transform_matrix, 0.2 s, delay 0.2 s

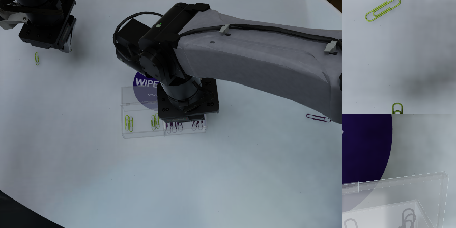R 263 -38 20, 1 -20 -98, 1 -98 20, 0. L 404 214 57, -1 1 -100, 96 -26 -1, 7. Camera 55 18 567, 36 -2 -93, -4 -100 0
right matrix: 1.000 0.008 0.014 0.263 0.011 -0.979 -0.204 -0.038 0.012 0.204 -0.979 0.020; gripper: 0.000
left matrix: 0.265 0.964 -0.010 0.404 0.964 -0.264 0.008 0.214 0.005 -0.011 -1.000 0.057; gripper: 0.007

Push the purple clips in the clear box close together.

right matrix: 0.999 0.033 -0.005 0.262 0.031 -0.980 -0.198 -0.041 -0.012 0.198 -0.980 0.041
left gripper: 0.002
